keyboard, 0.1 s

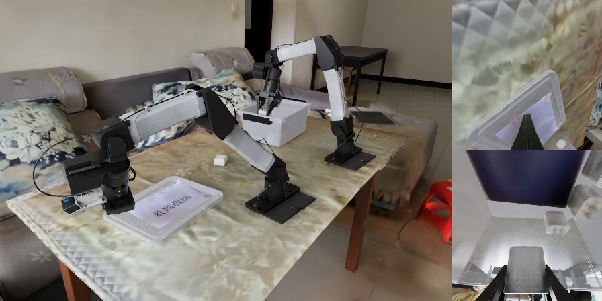R 165 424 1425, -25 92 -29, 81 4 -58, 41. L -278 470 729, -25 87 43, -44 -49 75, 0. Camera 553, 0 39 92, 100 0 0

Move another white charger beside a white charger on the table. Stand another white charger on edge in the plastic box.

R> f3 x11
